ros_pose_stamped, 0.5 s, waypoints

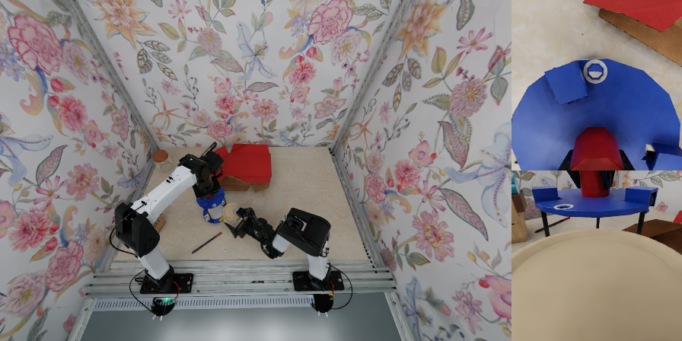R 249 47 82, 59 79 -17, 80 -60 0, 86. L 319 148 166, 19 6 -98, 43 -90 3, 30. Camera -121 -50 881, 63 -1 -78, -2 -100 0
right_pose: {position: {x: 0.2486, y: 0.0470, z: 0.0815}, orientation: {x: -0.685, y: -0.342, z: -0.576, w: 0.286}}
right_gripper: {position: 0.0859}
left_pose: {position: {x: 0.3195, y: 0.1478, z: 0.1662}, orientation: {x: -0.971, y: -0.220, z: -0.099, w: 0.007}}
left_gripper: {position: 0.0297}

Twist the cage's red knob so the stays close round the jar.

right_pose: {position: {x: 0.2492, y: 0.0444, z: 0.0668}, orientation: {x: -0.695, y: -0.343, z: -0.567, w: 0.279}}
right_gripper: {position: 0.0747}
left_pose: {position: {x: 0.3215, y: 0.1568, z: 0.1635}, orientation: {x: -0.950, y: -0.293, z: -0.101, w: 0.033}}
left_gripper: {position: 0.0000}
